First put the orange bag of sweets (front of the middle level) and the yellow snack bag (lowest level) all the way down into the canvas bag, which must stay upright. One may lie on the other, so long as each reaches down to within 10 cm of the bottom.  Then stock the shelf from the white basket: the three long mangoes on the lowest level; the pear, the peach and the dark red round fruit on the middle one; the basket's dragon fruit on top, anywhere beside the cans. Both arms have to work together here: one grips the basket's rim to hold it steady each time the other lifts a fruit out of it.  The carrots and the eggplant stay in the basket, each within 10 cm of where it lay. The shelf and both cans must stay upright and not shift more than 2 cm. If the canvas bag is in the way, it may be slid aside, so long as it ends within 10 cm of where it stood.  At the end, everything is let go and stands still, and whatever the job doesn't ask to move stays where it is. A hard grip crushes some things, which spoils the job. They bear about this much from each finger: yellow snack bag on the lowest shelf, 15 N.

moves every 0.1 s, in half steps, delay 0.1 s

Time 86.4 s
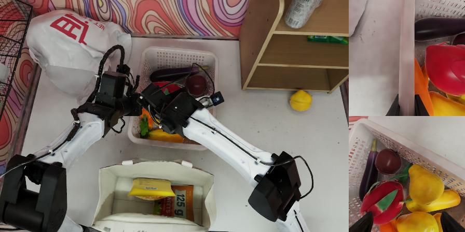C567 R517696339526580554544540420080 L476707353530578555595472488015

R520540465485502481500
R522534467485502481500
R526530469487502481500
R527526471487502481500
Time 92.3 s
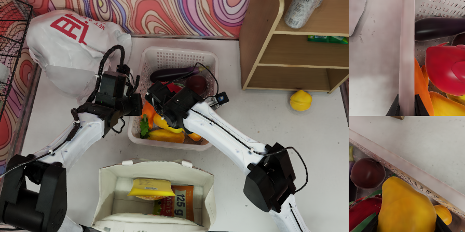C567 R524703341535582545542529414054 L476707353530578554595472488015

R506478500
R504482502
R500482506
R498482506
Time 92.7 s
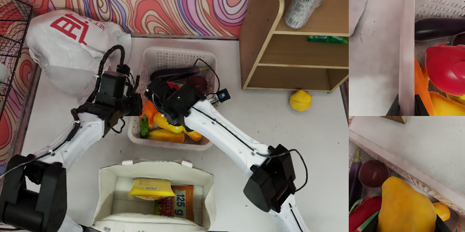C567 R524700340535582544542528414054 L476707353530578554595472488015

R498484506
R500488506
R502492504
R502494502
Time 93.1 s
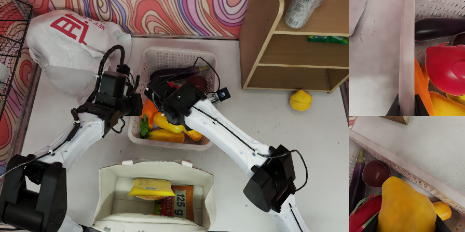C567 R524698341535582545542530414054 L476707353530578554595472488015

R500496502
R500496502
hold
hold
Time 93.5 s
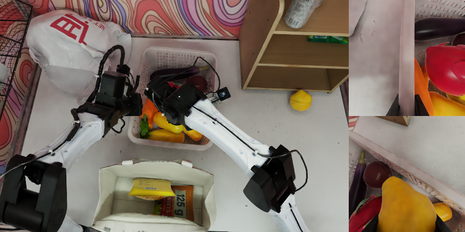C567 R524698341535582546542530415054 L476707353530578554595472488015

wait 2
R511466517512492493500
R520434533523484485500
R538418540529480482500
R554410537533482482500
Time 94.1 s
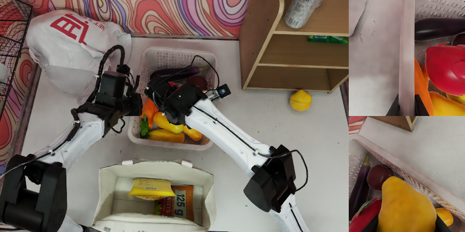C567 R526696343537578550548530418054 L476707353530578554595472488015

R568412533531484484500
R572420532531486484500
R572436532529486484500
R572446530529486484500
